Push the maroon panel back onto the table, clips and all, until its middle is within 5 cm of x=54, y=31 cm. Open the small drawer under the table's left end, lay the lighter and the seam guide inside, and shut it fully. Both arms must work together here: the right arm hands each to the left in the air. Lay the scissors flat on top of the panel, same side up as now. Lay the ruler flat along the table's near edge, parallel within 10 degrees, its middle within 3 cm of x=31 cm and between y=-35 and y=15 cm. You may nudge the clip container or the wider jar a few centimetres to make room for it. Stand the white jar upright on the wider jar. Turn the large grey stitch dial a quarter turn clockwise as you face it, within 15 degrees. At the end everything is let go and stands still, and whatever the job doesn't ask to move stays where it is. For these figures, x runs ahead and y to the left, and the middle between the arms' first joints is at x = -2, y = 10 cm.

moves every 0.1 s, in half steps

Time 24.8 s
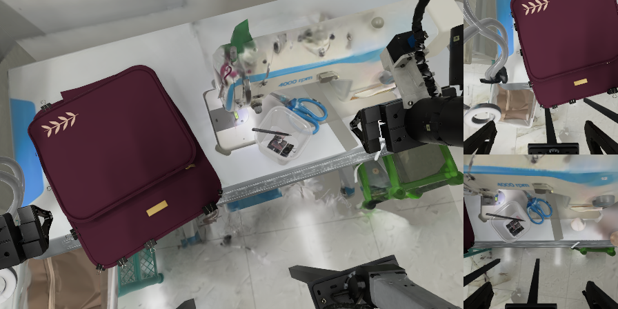C571 R561615300486589544596500529093 L420617261489592539597501524093

R515518516509498498478 L515526506498496500500
R531536533519496497478 L530550514498492500500
R539546543526496494489 L539566518499488498500
R538536553536490495500 L536560521502482500500
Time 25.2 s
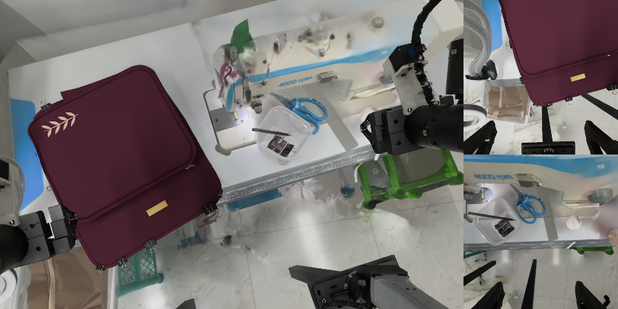C571 R566623301489589545596498526072 L425626261492594533597500523093

R534524562545486495500 L530552526507478504500
R533520566547486495500 L528550528507478504500
R532520568547486495500 L528554528508476502500
R530516569547484493500 L528554530508476502500
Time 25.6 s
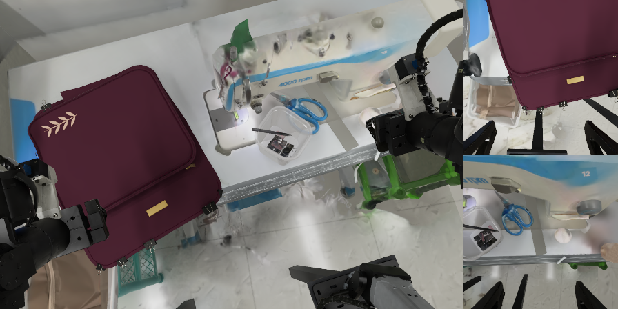C571 R574634309490581558596492528072 L433639264490595530595500530093

R528514567545484493500 L529554530508476502500
R528510567545484493500 L529554530508476502500
R528508567547484493500 L529558530508476502500
R527506563545486493500 L529562530506476501500
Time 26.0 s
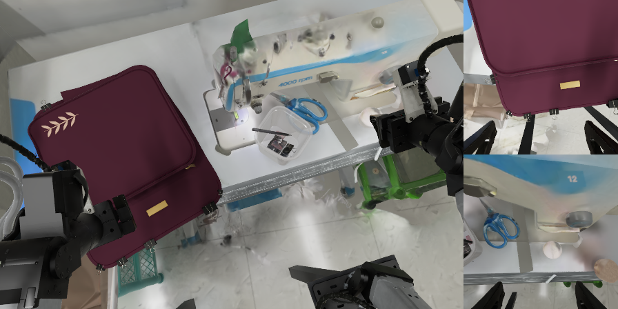C571 R580642316490572569595485529072 L440649267488595529593501536093

R527508563545486493500 L531566531504476501500
R527508563543486492500 L531568533504476501500
R526510560541486492500 L531566533504476501500
R528512561541486492500 L527570532504478501500
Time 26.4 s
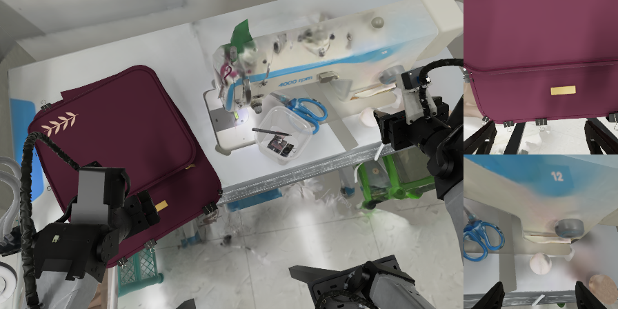C571 R586649322490562578594479529072 L447661270487596526590501543093

R530512561544486490500 L523572533504478501500
R524502553539488491500 L513558528504482501500
R522500551537488491500 L504548526505486503500
R520492551537488491500 L498538522507490504500
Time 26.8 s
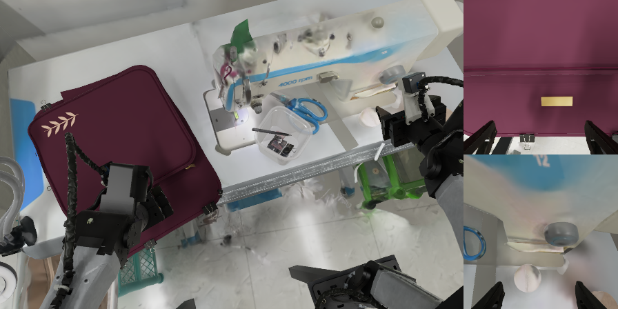C571 R591655329490552585592474528072 L450671273485596524587501549093

R521496547535488490500 L496538517505492503500
R514494533529490493500 L495528511503494503500
R510488527527490492500 L495524511503496503500
R506484524524490494500 L494520509
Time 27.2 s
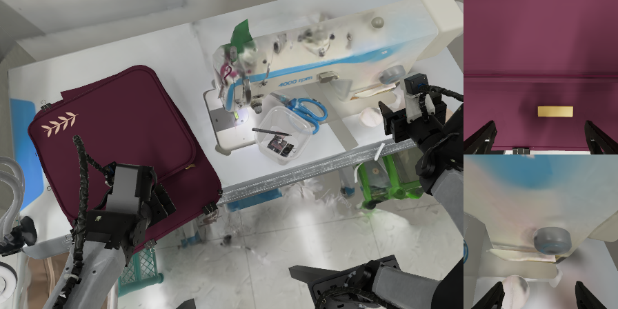C571 R594658333489544589591469527072 L450675275485595526587500550093

R507490522522492495500 L492524506
R506498518517492496500 L493524502
R504500516516492496500 L493522502
R502498515516492496500 L493520502
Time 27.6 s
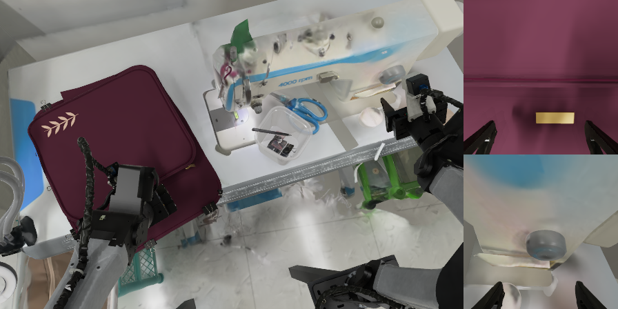C571 R596659336488539591590466526072 L450678276485595527587499550093

R503500513516494496500 L493520502
R501500511513494497500 L493518502
R500496508511494497500 L494514500
R499490506509494498500 L494510500
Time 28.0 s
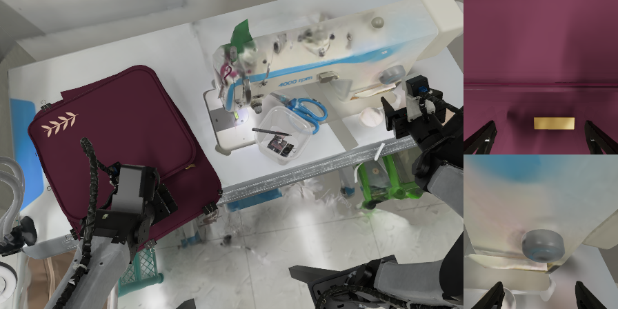C571 R597660337488535593590464525072 L450679276485595527587499550093

R495490503507494498500 L492508498
R495494503504494499500 L493508496
R495494503504496499500 L493508494
R495494503504496499500 L493508494
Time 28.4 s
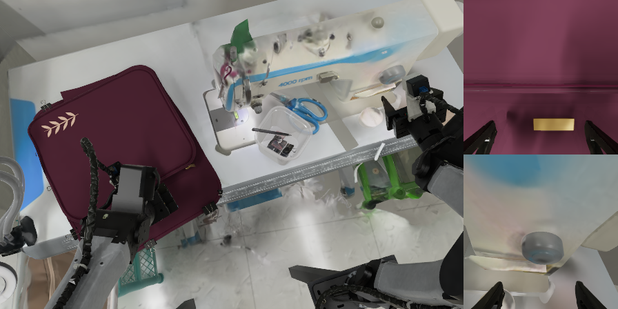C571 R597660338488535593590464525072 L450679277485595527587499550093

R495496503 L495506495
R496498501 L495504497
hold
hold
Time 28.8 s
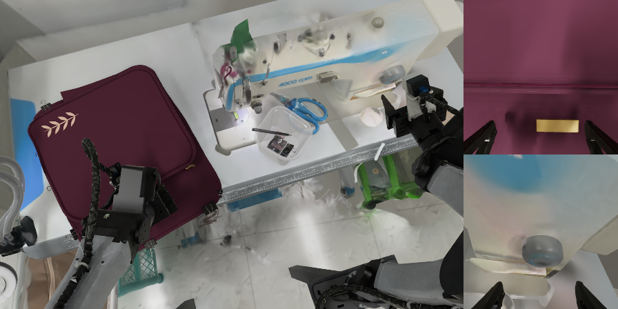C571 R597659338486533593589463526072 L449680276484595526586501550093

hold
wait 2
R499508512 L494500517500502500500
R497512526 L486500531498506500500
R498514539 L478496552500506500500
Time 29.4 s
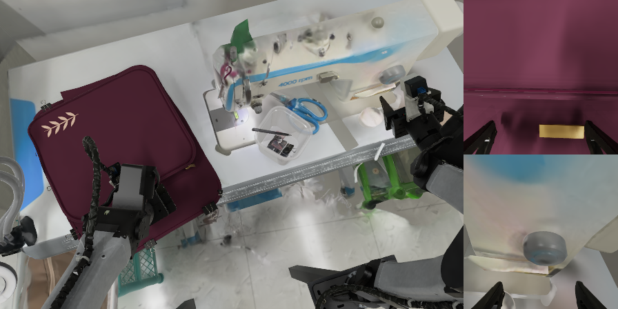C571 R597661338486534593589464527072 L448682276483596524586503551093

R500504549 L478486571504508499500
R501488552507502496500 L477484581505508497500
R504484549507502496500 L476486585505508497500
R504486540507504498500 L473488590505506497500
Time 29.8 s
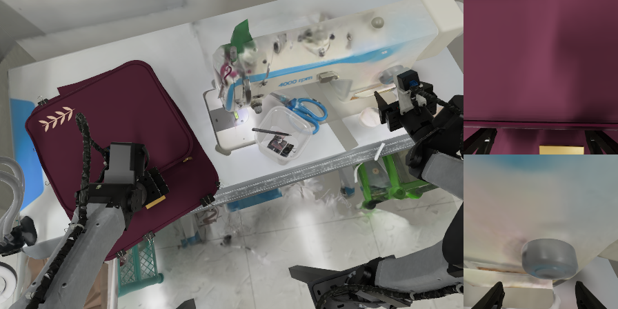C571 R596665344485535592589464528072 L443682287482596523587504550093

R503488536504504499500 L471486592507506498500
R503486528504504499500 L483484566507506498500
R501492521 L485484560505506497500
R500496516 L488484555505506497500
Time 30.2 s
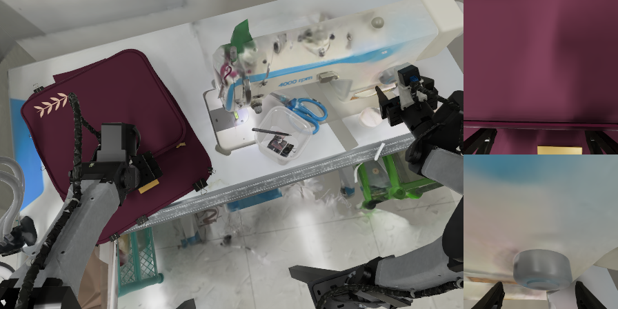C571 R597663347485533593588462527072 L439682296482596523587504550093

R499498514 L484486562505506497500
R499498514 L488486548507506496500
R499498514 L492486541505506495500
R499500512 L493486537505506495500
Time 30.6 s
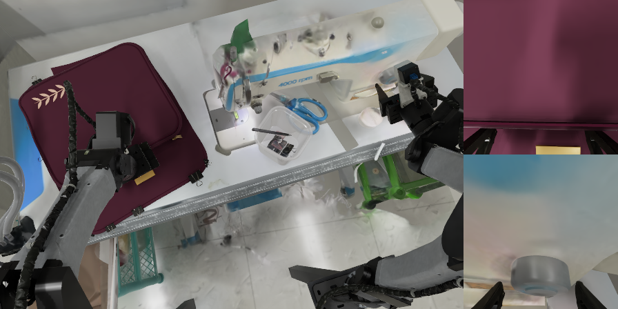C571 R596663348486532594588461527072 L437682301483596523587504549093

R499502506 L492486541505504497500
R502504499 L492486541507504498500
R505504497 L495486538505504497500
R503504497 L493486535505504497500
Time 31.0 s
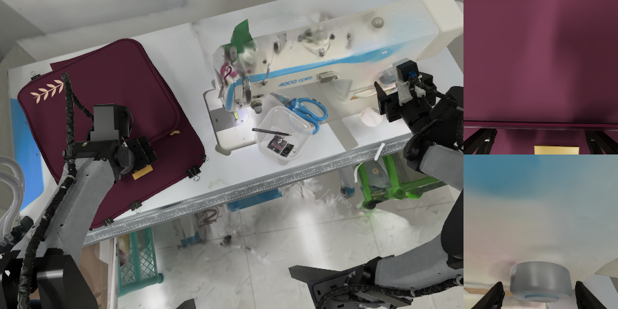C571 R596663349486532594589462526072 L436682304483596523587504549093

R503504497 L493488537505504497500
R503504497 L494488533507504498500
R503504497 L495488528507504496500
R503504497 L498488522507504496500
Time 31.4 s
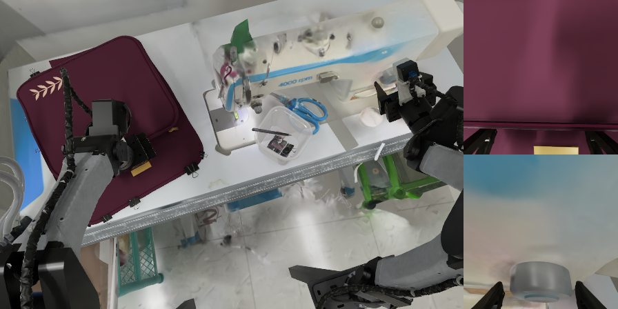C571 R596663349486532594589462526072 L435682307483596523587504549093

R503504497 L498486522507504496500
R501504496 L498486522507504498500
R501504496 L498486522507502498500
R499504498 L499488520507502498500
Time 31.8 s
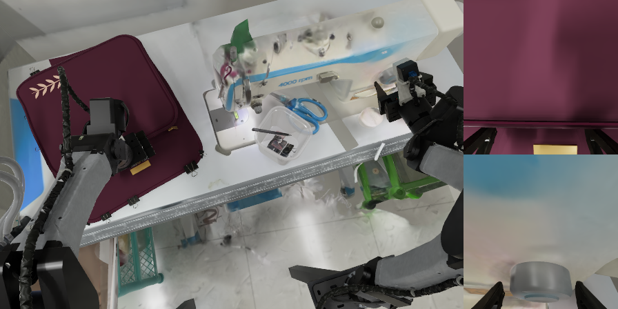C571 R596663349486532594589462526072 L435682308483596524587503548093

R499504498 L500490515
R499504498 L502496509
R500504498 L502498507
L503498505
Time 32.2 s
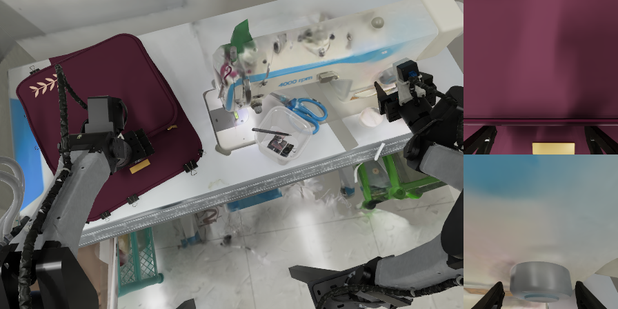C571 R596663349486532594589462526072 L435681309484595525588502548093

R499504498 L501498504
R499504498 L501498504
R499504498 L501498504
R499504498
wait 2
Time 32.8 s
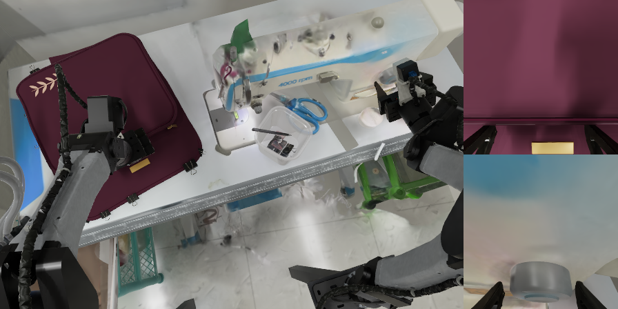C571 R596663349486532594589462526072 L435681309485595526588501548093

hold
hold
R499502498498500501470 L508484475500502502460
R500502498500500502470 L515468450500502502460
R500500498500500500483 L519454424500502502460
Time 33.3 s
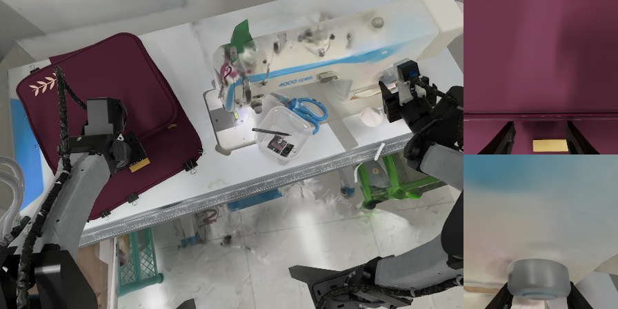C571 R597663349487533593589462526054 L435680307485595527588501547050

R496500499502498500488 L517452426499502504460
R494500499502498500488 L516458420499508510460
R496500499500498500488 L512478404496514517474
L509494385492518523491
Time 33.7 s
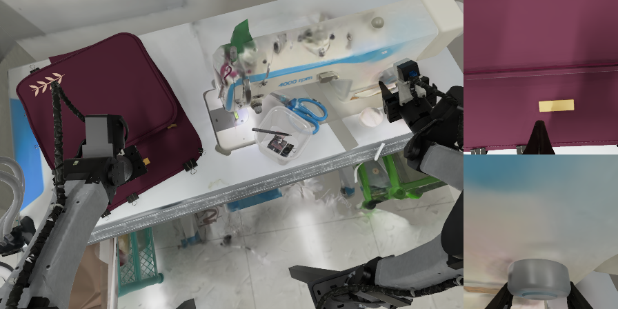C571 R597663349487533593589462526054 L438674297483594530590502543000

R497500497498498508490 L504492386497522528500
R496500499496498516490 L502486395502526532500
R496500499495498519490 L498488409502524532500
R492500500494498525490 L498490411502526533500
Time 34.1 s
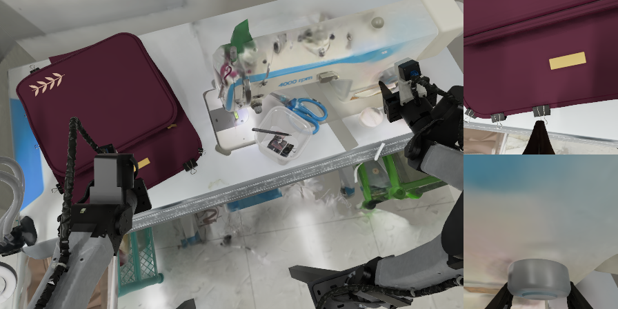C571 R597663349486533593590465526054 L441672282477591535594513530000

R492500500492498531490 L496494408504526534500
R492500500492498531490 L494498410502522532500
R492500500492498533490 L494498408499524535500
R494500500491498535490 L496498408499526537500
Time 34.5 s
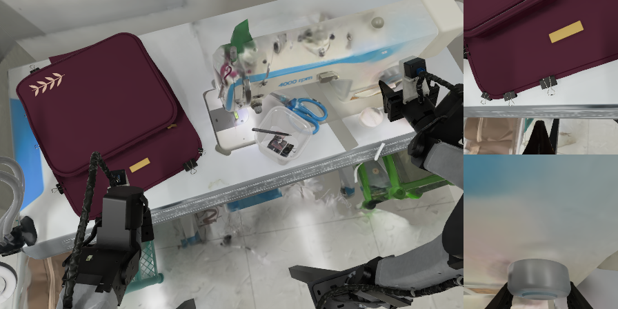C571 R596663349483535592593474527054 L443671270470586543595525517000

R494500500492498533490 L496504418497522534500
R494498500491498535490 L492518424492520539500
R494500500490498539490 L489532429489520545500
R494500500490498541490 L490548435483522551500
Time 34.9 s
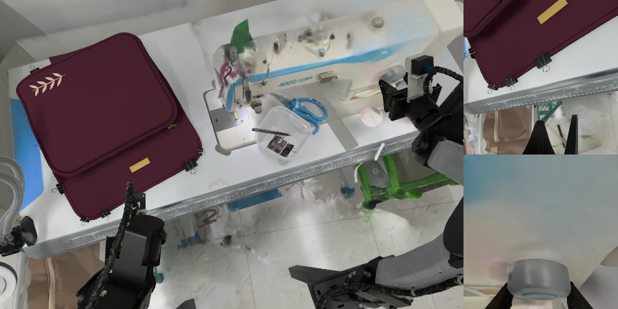C571 R596663349479536591595487527054 L445673261464581547592540502000

R494498500491498543490 L485548445484520556500
R494498500491500545490 L483540463488518557500
R494498500491500545490 L481542470488516557500
R496498501488500547490 L479542476487516559500
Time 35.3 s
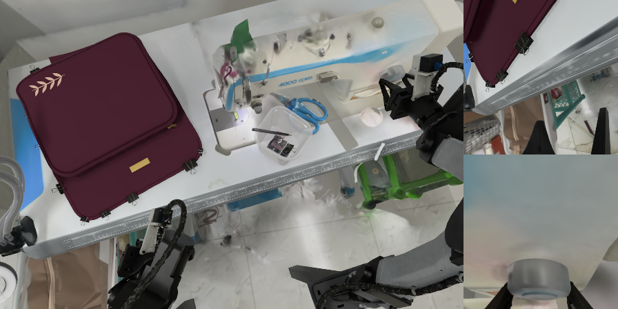C571 R596664348473535590596503528054 L447681257452574547579560486000

R496498501488500547490 L482540481489516559500
R496498501488500547490 L483540485489516559500
R496498501488500547490 L485538488492516558500
R496498501488500547490 L484536490492516558500
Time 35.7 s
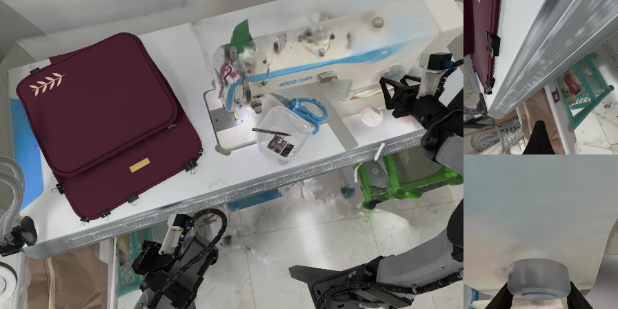C571 R595664348467534588594520527054 L448690256440564547559576472000

R498498501486500546490 L486534490492516558500
R498498501489500536490 L485528494491516560500
R498498501493500527490 L489522503494516556500
R500498502496502517490 L487504503499512543500
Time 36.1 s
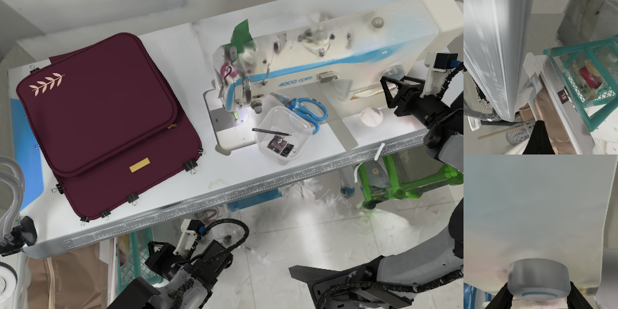C571 R595664348463533587591532526054 L449699257430552549536585462000

R500498502496502516490 L483498502500512541500
R500500502497500514490 L480496497500510541500
R500498502497500514490 L480502497497510545500
R500500502497500514490 L481496493496510538500
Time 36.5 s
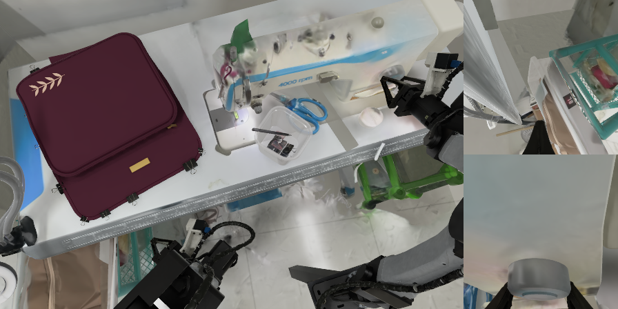C571 R595664348463533587591533526054 L449702259426542552523589460000

R500498502497500512490 L479488495497508536500
R500498502497500512490 L476486496499508537500
R500498502497500512490 L476490498498508541500
R500498502497500512490 L474492496497508543500
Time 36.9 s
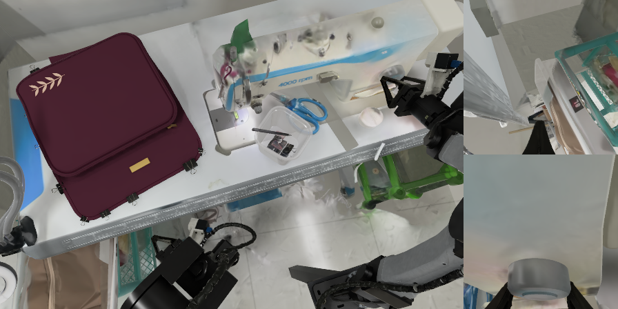C571 R595664348463533587591533526054 L449703260424535554513591460000

R500498502497500512490 L479486495497508536500
R500500502497500512490 L482480491497506528500
R500498502497500512490 L483476487497504522500
R500500502497500512490 L481478485497502520500
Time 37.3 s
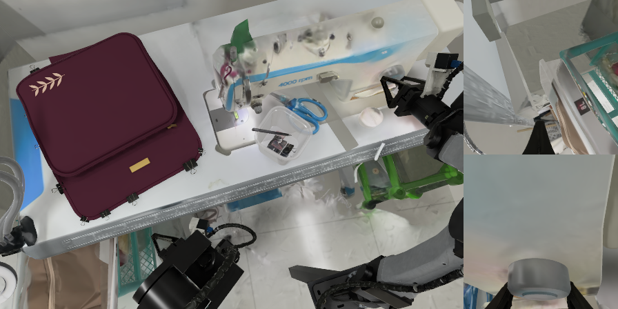C571 R595664348463533587591533526054 L449704262423529556505592460000

R500498502497500512490 L482480483496502517500
R500498502497500512490 L478480480495502519500
R500498502497500512490 L478484480494502517500
R500498502497500512490 L483488485495500511500
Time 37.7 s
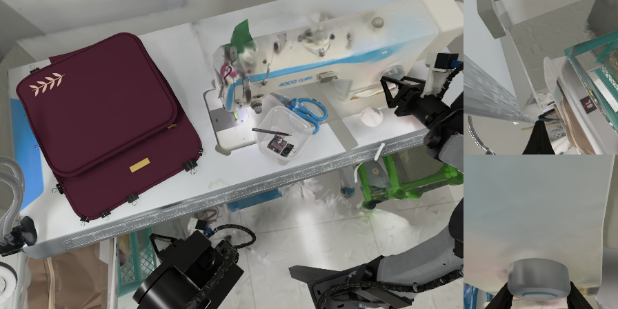C571 R595664348463533587591533526054 L447702261422525557500592460000

R500498502497500512490 L490494489496500507500
R500500502497500512490 L497498495
R500500502497500512490
R500498502497500512490
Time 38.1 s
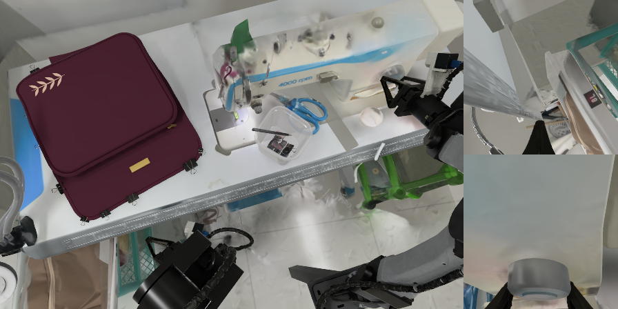C571 R595664348463533587591534526054 L446701259421523556497591458000

R500498502497500512490
R500498502497500512490
R500498502497500512520 L497502512
R500500502497500512520 L492502523502502500500
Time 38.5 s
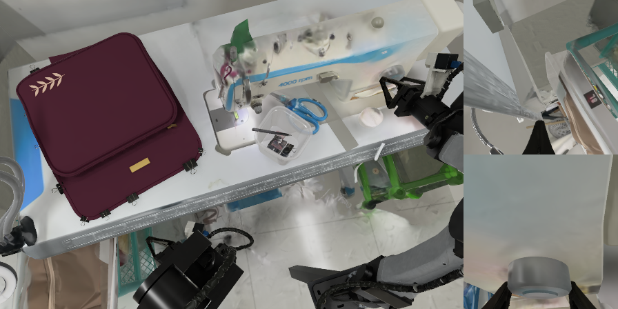C571 R594664348463533587590535526058 L446701260421523557497591458000

R499496504498500508515 L492500531
R504490509 L491496535
R506486510513500483500 L498494541506504500500
R506484508517500467500 L503494546508504500500
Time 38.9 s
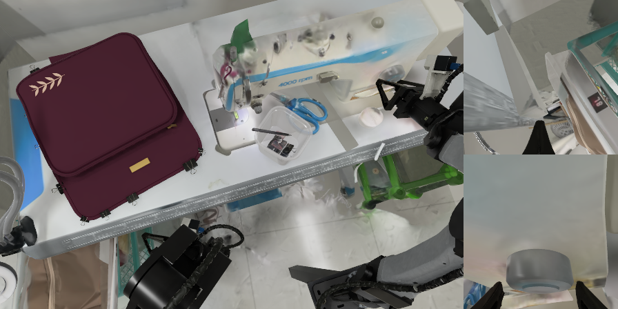C571 R594666347461535585588541524073 L443702263421523556495590457000

R507484506520500453500 L503492546508504500500
R510486502522502444500 L499494543508504500500
R510480502526502438500 L496490542508504500500
R509468504529500435500 L495490544508504500500
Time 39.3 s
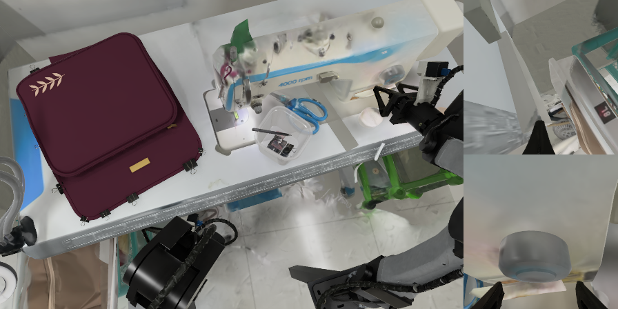C571 R595669345467538586594524525073 L441703267421521557493590457000

R510458509532500432500 L503488538509504498500
R509456513532500432500 L505488528509504496500
R509458513530500431500 L496486516507504496500
R509460513529500435500 L485490509507502496500
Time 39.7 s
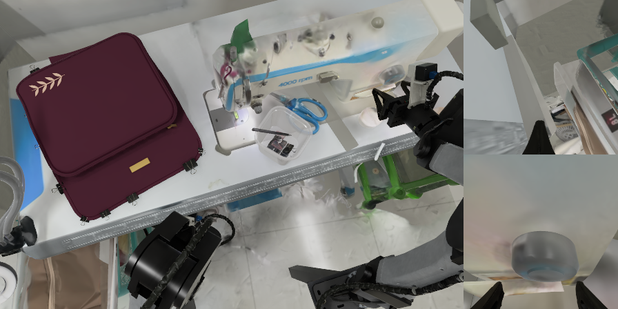C571 R595668345474538589596499529073 L441702270421519558491591459000

R509464513524502446500 L484492504505502495500
R509468513521502452500 L483492504505502495500
R510472511520504455500 L477490500
R508476510517504457500 L472490497
